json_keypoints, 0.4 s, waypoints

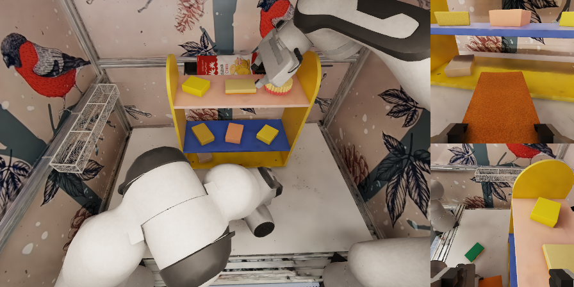R 467 -53 548, 0 64 -77, 100 1 0, 76. L 363 -32 82, 85 15 -50, 17 -99 0, 55. Camera -88 73 894, 64 0 -77, -1 -100 -1
{"right": {"points": [467.9, -129.9, 639.7, 419.5, -53.4, 547.5, 515.2, -52.7, 547.6]}, "left": {"points": [260.4, -49.3, 142.5, 369.0, -68.7, 82.3, 356.5, 5.0, 82.4]}}

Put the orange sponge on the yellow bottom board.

{"right": {"points": [467.7, -129.9, 639.6, 418.2, -53.4, 547.4, 516.2, -52.6, 547.5]}, "left": {"points": [385.1, -109.9, 124.9, 474.4, -173.3, 64.3, 494.5, -104.7, 64.4]}}
